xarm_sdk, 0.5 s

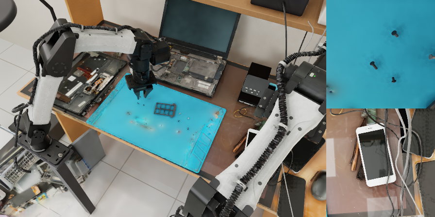R 277 -357 305, 46 0 -89, -2 -100 -1, 94. L 331 109 66, -6 3 -100, 77 -64 -7, 23. Camera -178 -288 809, 53 31 -79, 51 -86 0
right.set_servo_cartesian([277.1, -356.6, 304.9, -179.1, -27.5, -1.5])
right.set_gripper_position(850)
left.set_servo_cartesian([330.7, 108.8, 66.4, -176.2, 1.1, 50.4])
left.set_gripper_position(209)

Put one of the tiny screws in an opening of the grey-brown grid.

left.set_servo_cartesian([337.0, 104.5, 59.1, -180.7, 0.4, 69.0])
left.set_gripper_position(204)
